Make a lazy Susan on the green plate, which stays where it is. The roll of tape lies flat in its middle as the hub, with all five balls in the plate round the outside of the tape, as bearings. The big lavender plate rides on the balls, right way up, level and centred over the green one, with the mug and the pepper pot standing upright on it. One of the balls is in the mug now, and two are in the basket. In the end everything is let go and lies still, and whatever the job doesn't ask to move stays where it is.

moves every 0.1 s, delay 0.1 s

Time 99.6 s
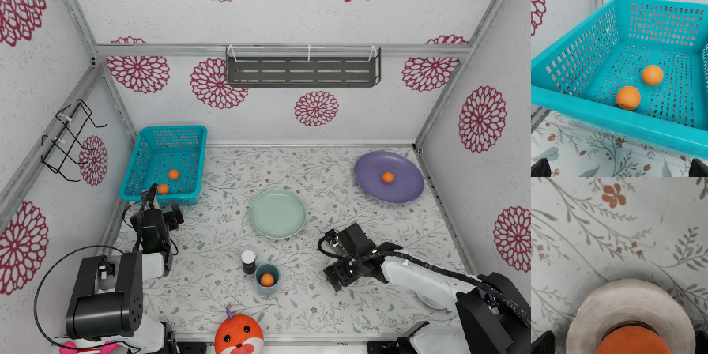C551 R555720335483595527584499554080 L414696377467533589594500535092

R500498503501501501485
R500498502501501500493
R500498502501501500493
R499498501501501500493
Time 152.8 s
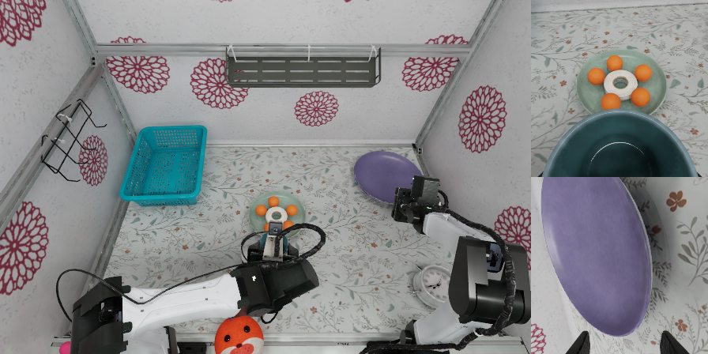C551 R607700386511569571489572431048 L505676335507551586600501492072

R501507507502499501500
R502515514504499502500
R503524516503499502500
R503528515501499502500
R502522513
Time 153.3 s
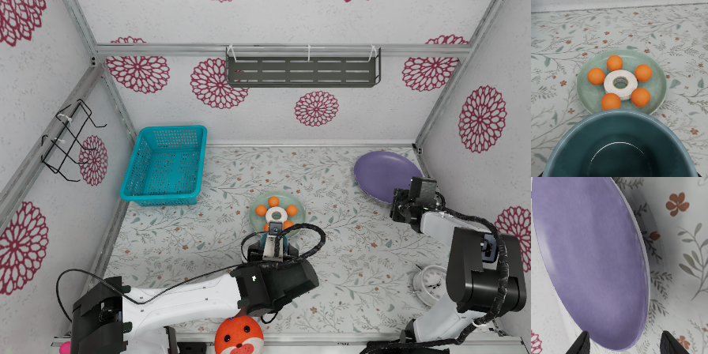C551 R608708389510570571488571431048 L505676335507551586600501492072

R502516514
R502510515503500501479
R502507516503500501479
R501508514502500501489
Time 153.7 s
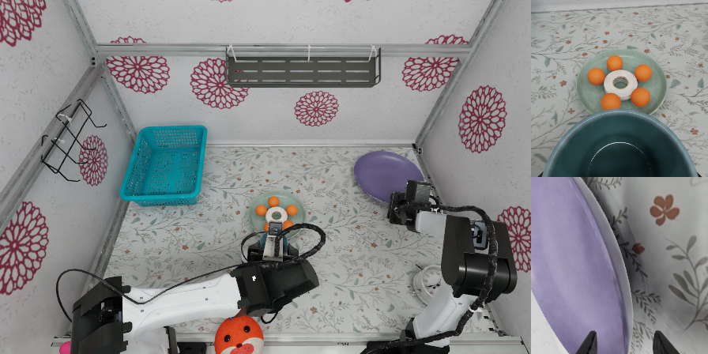C551 R609714392510571570488571430027 L505676335507551586600501492072

R500510512
R500508507
R499504505
R499499504502500501489
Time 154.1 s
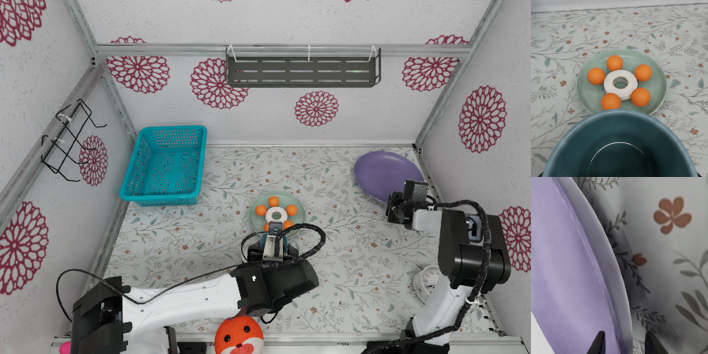C551 R609717394510571570488570430027 L505676335507551586600501492072

R499498504502500501489
R499499503501500501494
R499499503
R499499503
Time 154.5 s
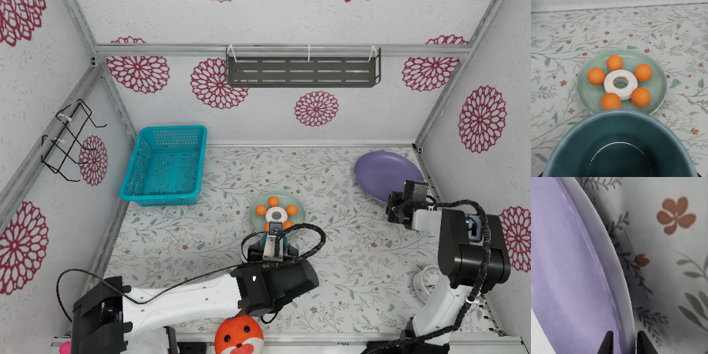C551 R609717395510570570488571431017 L505677335507551586600501492072

R499500502
R499501501500500501484
R499500500500500500484
R500499501501500500493
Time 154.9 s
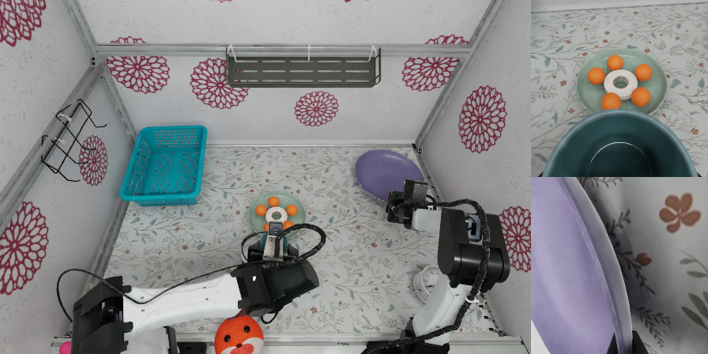C551 R609718395509571570486570430007 L505677335507551586600501492072

R500496502502500499495
R500495502502500499495
R500495502502500499495
R499491497499499500495
R498486492496499500495
R497471491495498501495
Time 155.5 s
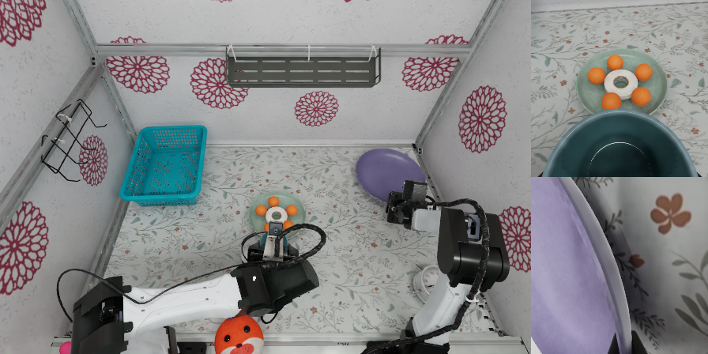C551 R609718394509572569486569429007 L505677335506551586600501492072

R496456491495496501495
R486438493499493500495
R476427493503489498495
R458440485504486498495
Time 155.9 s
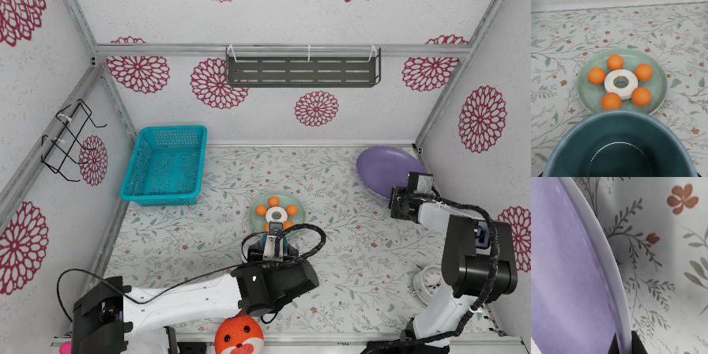C551 R607704392506573567488568427007 L505677335506551586600501492072

R442458479503482498495
R430479473501480498495
R428495466498480499495
R431504461496481498495
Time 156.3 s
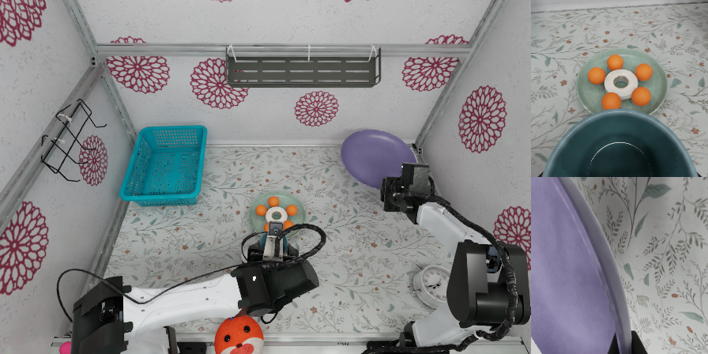C551 R587692388494569572502572431007 L505677335506551586600501492072

R434503462496482498495
R435499463498483498495
R437497465499484498495
R439498465499485498495
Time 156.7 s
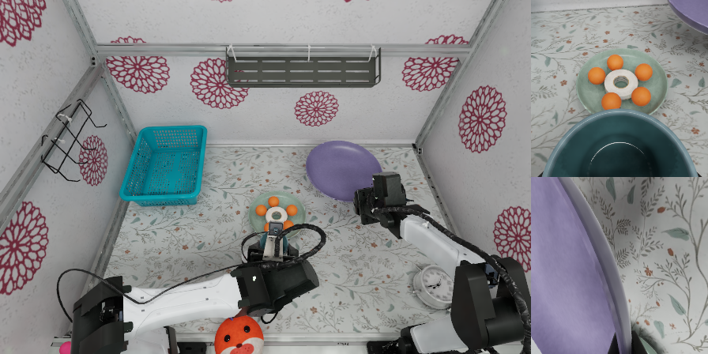C551 R563692377479571567519570431007 L505677335506551586600501492072

R440499466499486498495
R440499467500486499495
R440498467500486499495
R439499470502484500495
